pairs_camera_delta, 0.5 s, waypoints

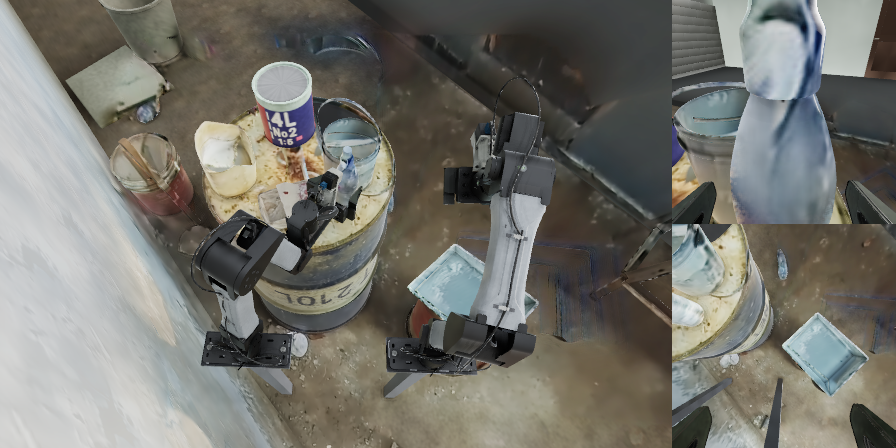R 271 -70 806, 0 -1 100, 100 2 0, 92. L 20 -104 1006, 52 -74 43, 85 46 -25, 89. Camera 1861, 0 -47 -88

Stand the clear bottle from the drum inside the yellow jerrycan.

R: position x=+0 y=+0 z=+0 | L: position x=+3 y=-7 z=-1 rotation rx=+0.3 ry=+0.2 rz=-0.1 grip=-18
